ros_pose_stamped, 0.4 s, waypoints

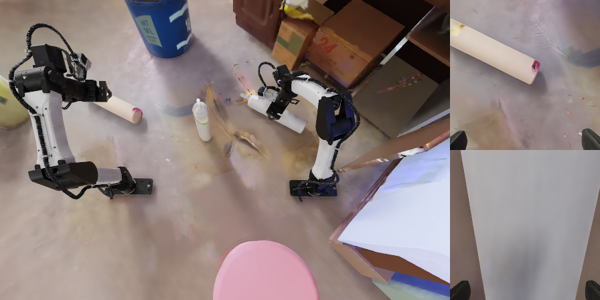R 367 -255 50, 2 9 -100, 86 -51 -3, 93. L 274 444 312, 45 -2 -89, 0 -100 2, 94. Camera -169 -15 974, 34 0 -94, 1 -100 0
right_pose: {position: {x: 0.3669, y: -0.2551, z: 0.0498}, orientation: {x: -0.869, y: -0.493, z: -0.033, w: 0.034}}
right_gripper: {position: 0.0929}
left_pose: {position: {x: 0.2741, y: 0.4437, z: 0.3122}, orientation: {x: 0.972, y: 0.002, z: 0.234, w: 0.010}}
left_gripper: {position: 0.0940}

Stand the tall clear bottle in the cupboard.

right_pose: {position: {x: 0.3683, y: -0.2492, z: 0.0227}, orientation: {x: -0.869, y: -0.492, z: -0.044, w: 0.035}}
right_gripper: {position: 0.0940}
left_pose: {position: {x: 0.2740, y: 0.4436, z: 0.3122}, orientation: {x: 0.972, y: 0.002, z: 0.234, w: 0.010}}
